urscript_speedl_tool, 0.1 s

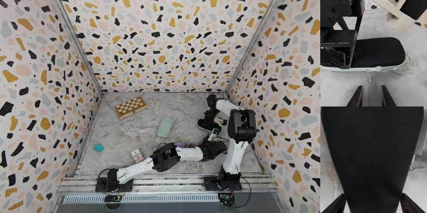R 353 827 534, -3 100 1, -37 0 -93, 77. L 364 835 436, 34 37 86, 93 1 -37, 26. Camera 870, 1 77 64, 100 -1 0

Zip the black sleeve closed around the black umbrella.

speedl(in_tool([0.000, 0.000, 0.000, 0.00, 0.00, 0.00]), a=5) # right
rq_move(157) # right
speedl(in_tool([-0.005, 0.001, 0.018, -0.02, -0.02, 0.00]), a=5) # left
rq_move(205) # left
